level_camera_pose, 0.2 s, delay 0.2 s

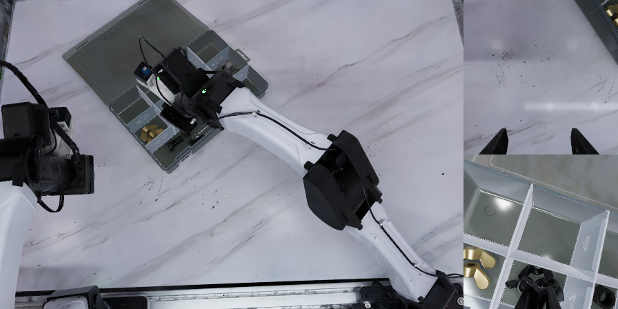R -123 844 405, -39 85 35, 52 -11 85, 15. L -294 773 225, -1 97 25, 100 0 5, 59. Camera 901, 0 94 33, 100 0 0
R469711351461585535552489585015 L426693306499597525600500505059

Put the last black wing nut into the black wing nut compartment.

R467711352458583536550488586000 L426693306499597525600500505060
